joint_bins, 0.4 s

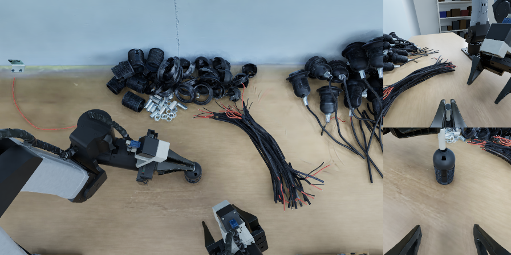R joints 96 80 20 -2 51 54, 103 -64 34, 73 39 -56, 47 -88 1, 67. L joints -32 109 26 71 67 14, 198 2 97, -17 -98 -8, -98 18 -5, 8. Camera 54 -5 687, 35 0 -93, 0 -100 0

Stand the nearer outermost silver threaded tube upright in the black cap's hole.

128 128 128 128 128 128 183 128 128 128 127 130 126 8
